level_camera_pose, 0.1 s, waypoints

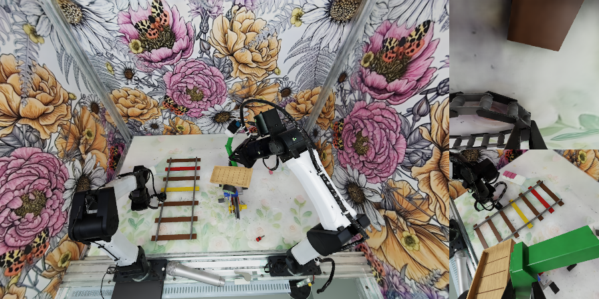R 27 517 392, -69 68 26, 50 19 84, 14. L -410 867 350, -25 97 -7, 24 -1 -97, 8. Camera 885, 0 77 63, 100 0 0
R507629348431568526550519584014 L397717338475597493524499403008

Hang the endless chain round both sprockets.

R507629348431568526551520584000 L397710337475597493525499403000
